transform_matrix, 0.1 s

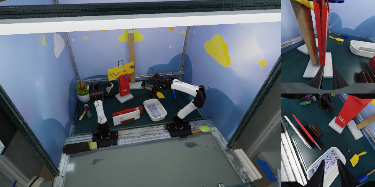R 195 -71 243, 47 48 -74, 86 -45 25, 34. L 394 189 136, 42 -89 -17, -90 -44 4, 22. Camera -795 143 1051, 77 -12 -62, -15 -99 0
right matrix: 0.219 0.855 0.470 0.195 0.751 -0.455 0.478 -0.071 0.623 0.248 -0.742 0.243; gripper: 0.034
left matrix: 0.110 -0.899 0.424 0.394 -0.136 -0.436 -0.890 0.189 0.985 0.040 -0.170 0.136; gripper: 0.022

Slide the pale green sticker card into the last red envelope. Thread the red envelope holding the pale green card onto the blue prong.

right matrix: 0.393 0.718 0.574 0.187 0.669 -0.652 0.357 -0.079 0.630 0.244 -0.737 0.221; gripper: 0.028
left matrix: 0.166 -0.917 0.362 0.347 -0.273 -0.396 -0.877 0.193 0.948 0.047 -0.316 0.134
